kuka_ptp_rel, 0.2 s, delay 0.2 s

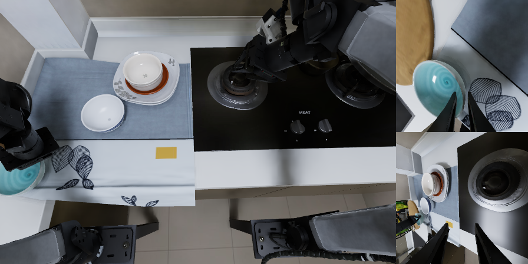R joints 7 95 79 -49 -27 19, 379 -130 168, 32 49 -81, -2 -85 -52, 46. L joints 21 83 44 -42 -23 -14, 211 401 47, -1 41 -91, 60 -72 -33, 21. Camera 61 -1 543, 39 -3 -92, -4 -100 2

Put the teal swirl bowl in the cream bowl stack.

R: GRIP(46.4)
L: PTP_REL {A1 -0.07, A2 0.10, A3 0.01, A4 0.04, A5 -0.08, A6 -0.04}
L: GRIP(16.8)
